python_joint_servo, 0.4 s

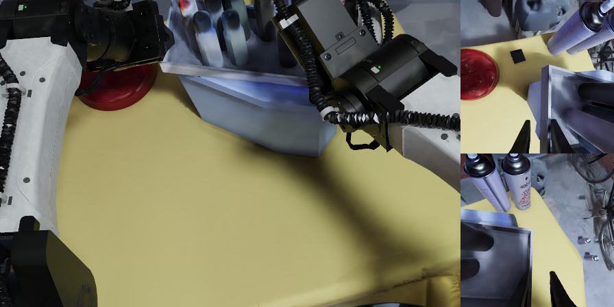R joints 24 89 78 -48 30 33, 380 -150 210, 62 -27 -74, -33 -94 7, 24. L joints -10 116 112 -55 20 -6, 486 83 200, 41 -41 -81, -25 -91 33, 23. Camera -7 0 860, 43 3 -90, -19 -97 -13
right.servo_j([0.420, 1.547, 1.354, -0.833, 0.516, 0.581])
right.gripper.move(0.024)
left.servo_j([-0.183, 2.029, 1.962, -0.968, 0.342, -0.099])
left.gripper.move(0.023)

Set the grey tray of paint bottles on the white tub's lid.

right.servo_j([0.399, 1.387, 1.356, -0.956, 0.487, 0.560])
right.gripper.move(0.064)
left.servo_j([-0.068, 1.981, 2.082, -1.121, 0.398, 0.012])
left.gripper.move(0.063)
